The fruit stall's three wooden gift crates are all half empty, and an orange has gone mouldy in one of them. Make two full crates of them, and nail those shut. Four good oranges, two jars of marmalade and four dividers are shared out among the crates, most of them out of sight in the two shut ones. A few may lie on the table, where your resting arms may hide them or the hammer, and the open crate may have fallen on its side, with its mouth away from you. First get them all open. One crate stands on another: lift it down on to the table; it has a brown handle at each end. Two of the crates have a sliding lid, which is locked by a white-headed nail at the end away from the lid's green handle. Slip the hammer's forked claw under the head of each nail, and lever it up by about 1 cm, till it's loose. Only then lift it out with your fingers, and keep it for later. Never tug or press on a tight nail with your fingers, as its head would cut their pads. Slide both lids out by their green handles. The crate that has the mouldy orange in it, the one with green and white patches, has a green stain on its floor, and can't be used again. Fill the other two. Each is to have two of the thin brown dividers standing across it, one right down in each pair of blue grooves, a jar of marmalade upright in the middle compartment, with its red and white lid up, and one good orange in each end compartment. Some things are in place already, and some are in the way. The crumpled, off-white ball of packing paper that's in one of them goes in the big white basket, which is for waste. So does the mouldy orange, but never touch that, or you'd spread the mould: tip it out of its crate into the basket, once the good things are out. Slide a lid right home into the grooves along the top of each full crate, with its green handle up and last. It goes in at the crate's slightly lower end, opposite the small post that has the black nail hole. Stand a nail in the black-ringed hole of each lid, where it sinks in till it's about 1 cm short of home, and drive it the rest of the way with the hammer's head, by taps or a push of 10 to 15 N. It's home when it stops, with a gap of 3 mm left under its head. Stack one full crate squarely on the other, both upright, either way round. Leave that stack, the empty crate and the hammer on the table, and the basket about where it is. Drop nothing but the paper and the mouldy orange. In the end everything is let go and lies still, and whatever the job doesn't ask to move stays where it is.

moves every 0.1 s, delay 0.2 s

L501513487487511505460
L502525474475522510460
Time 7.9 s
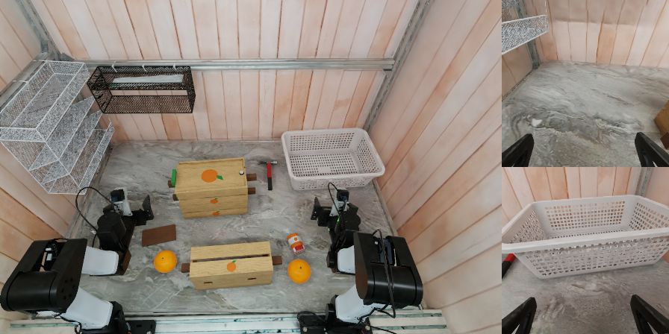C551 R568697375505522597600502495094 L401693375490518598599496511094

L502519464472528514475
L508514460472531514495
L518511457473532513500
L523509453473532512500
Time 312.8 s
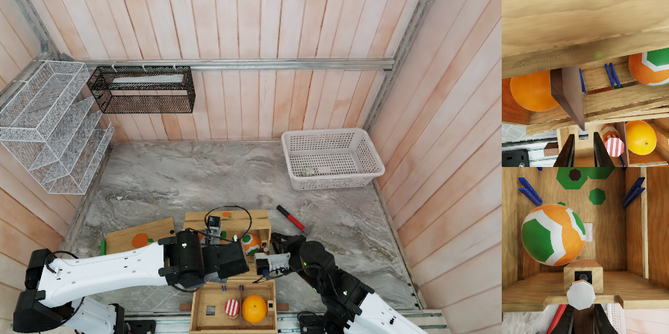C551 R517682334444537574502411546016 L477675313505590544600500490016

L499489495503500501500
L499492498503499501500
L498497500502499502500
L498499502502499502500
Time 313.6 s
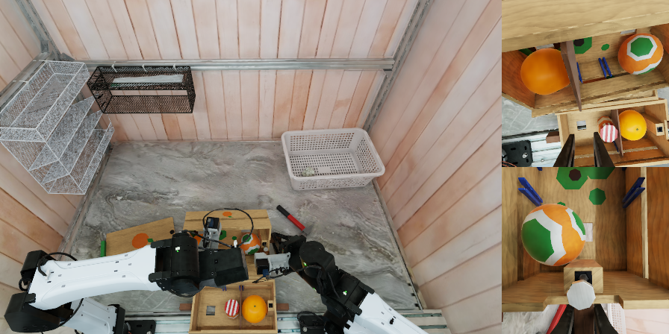C551 R517682334444537574503411546016 L478670310506589545599499489016

L500501503
L501501502
hold
hold
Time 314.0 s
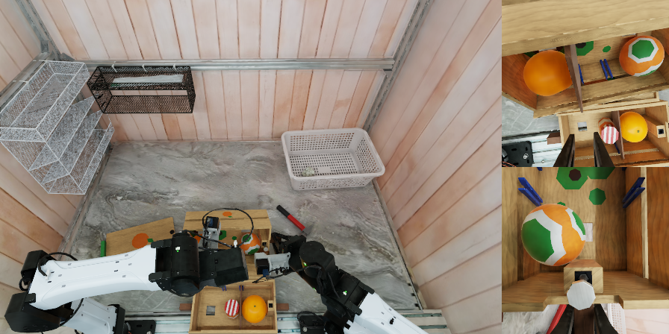C551 R517682334444537574503411546016 L477670311505589546599500489016

hold
hold
hold
L489498489494509501528
L478496479487519502528
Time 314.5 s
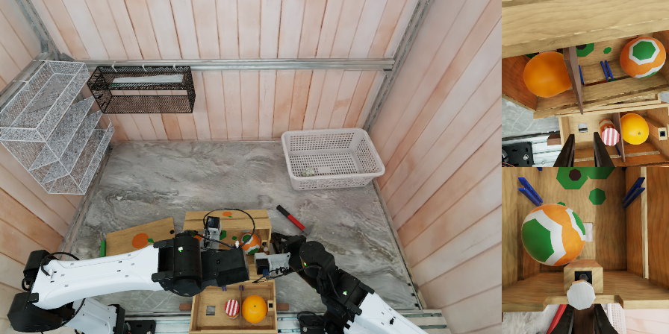C551 R517682334444537574503411546016 L477670311504588547599501490016

L467493474484525500513
L461491474484528498500
L461493478487530496500
L464497481489531495500
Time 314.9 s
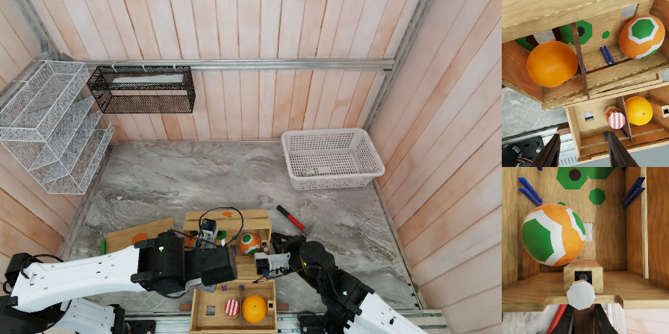C551 R517682334444537574503411546016 L470667306513592537596497473043

L467499483492533494500
L471499486495534491500
L475499488499535489500
L479499489502536487500
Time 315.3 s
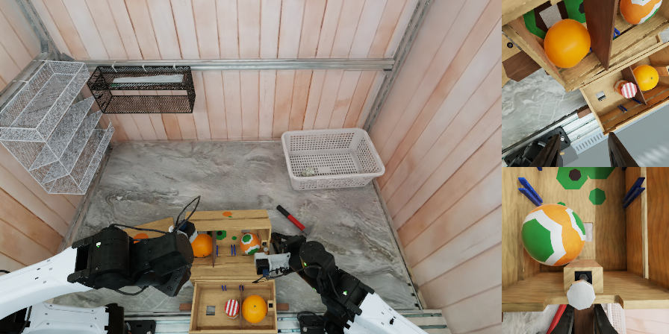C551 R517682334444537574503411546016 L457664302526593526586490450043

L484498491506536486500
L488497493509537485500
L492497495512536485500
L495497497515537484500
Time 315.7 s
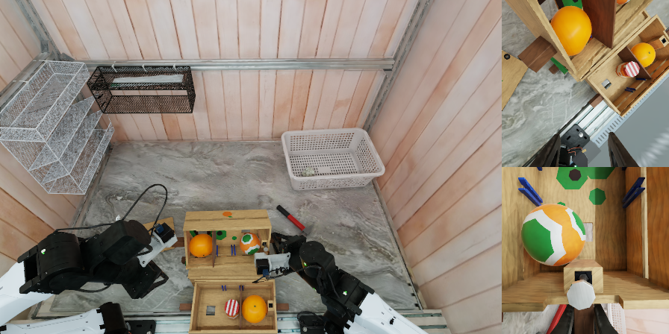C551 R517682334444537574503411546016 L446664301541589522570485430043

L497497498519536484500
L499498500521535485500
L501497501523533486500
L503496504526532486500
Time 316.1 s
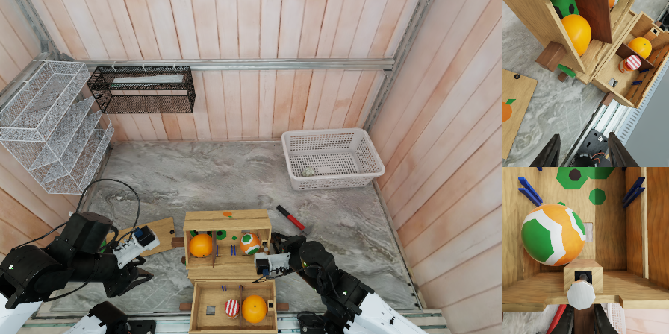C551 R517682334444537574503411546016 L438664304552581526555491417043

L505496506528530487500
L507496508529528488500
L509496509530527489500
L509496511531525490500
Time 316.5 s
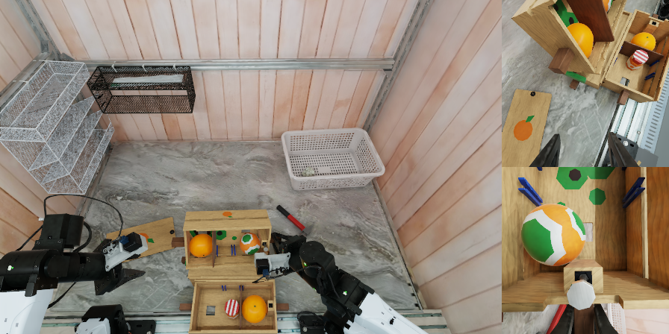C551 R517682334444537574503411546016 L434665307561573531539506408043

L509497514532522490500
L508497517532519490500
L508497519533516491500
L508496521534514492500
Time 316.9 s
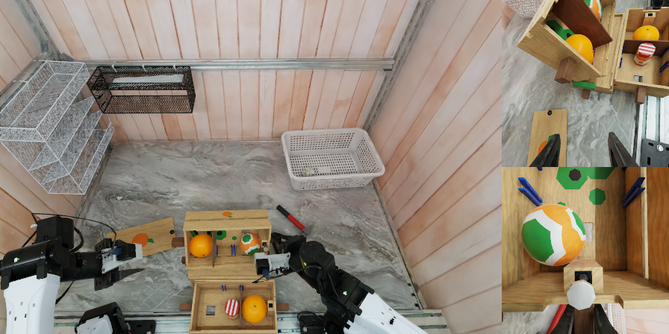C551 R517682334444537574503411546016 L433668311569564534522527406043

L510496522535512494500
L511495522536511495500
L512495522536511496500
L512494523535511496500
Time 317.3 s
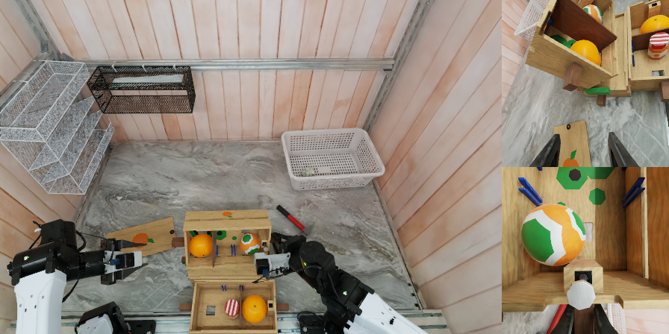C551 R517682334444537574503411546016 L434671316574553541512549414043

L513494523535511497500
L514495523534510498500
L519496517533510498500
L522498512530510497500
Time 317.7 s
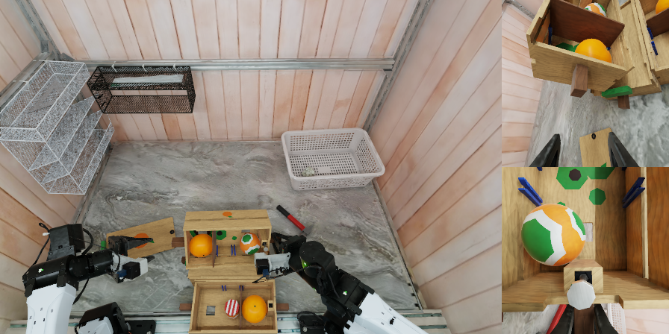C551 R517682334444537574503411546016 L437674321577543547502572431043

L517497508523508497500
L511494508517505497500
L505491507512503497500
L503493503509502497500
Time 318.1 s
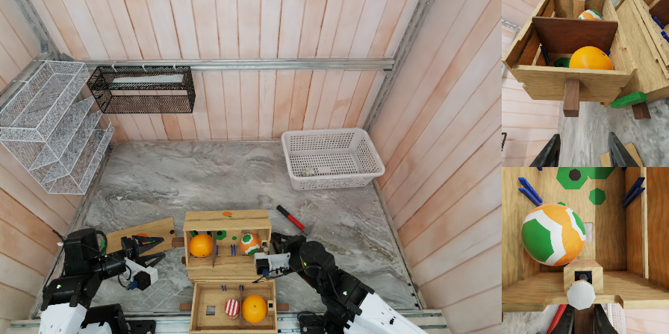C551 R517682334444537574503411546016 L442677323581533549497585447043

L503494500506503497500
L503496498505503498500
L503497498504503498500
L503497498503503498500
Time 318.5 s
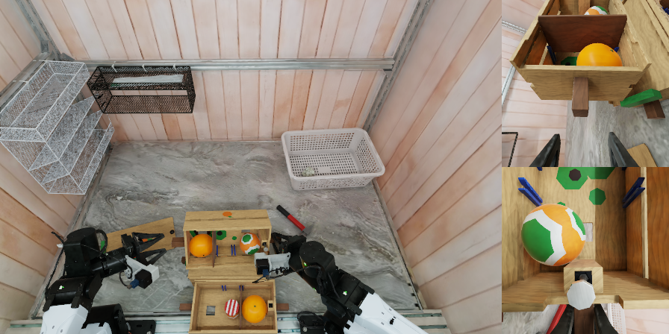C551 R517682334444537574503411546016 L442676325581531550498587451043

L503497497503503498500
L503497497502503498500
L503498497501502498500
L502498498
